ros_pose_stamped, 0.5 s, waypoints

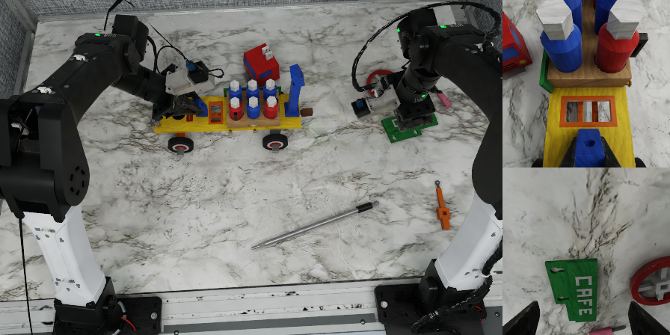R 386 -304 63, 7 -7 -99, 98 19 6, 77. L 405 127 93, -1 -70 -71, -100 1 1, 18. Camera -24 27 790, 38 -1 -93, -5 -100 -1
right_pose: {position: {x: 0.3863, y: -0.3036, z: 0.0635}, orientation: {x: 0.637, y: 0.770, z: -0.005, w: 0.052}}
right_gripper: {position: 0.0769}
left_pose: {position: {x: 0.4052, y: 0.1268, z: 0.0925}, orientation: {x: 0.651, y: -0.657, z: 0.264, w: 0.272}}
left_gripper: {position: 0.0179}

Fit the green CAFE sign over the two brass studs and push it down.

right_pose: {position: {x: 0.3830, y: -0.3328, z: 0.0605}, orientation: {x: 0.615, y: 0.777, z: -0.076, w: 0.109}}
right_gripper: {position: 0.0780}
left_pose: {position: {x: 0.4049, y: 0.1268, z: 0.0925}, orientation: {x: 0.651, y: -0.658, z: 0.264, w: 0.272}}
left_gripper: {position: 0.0000}
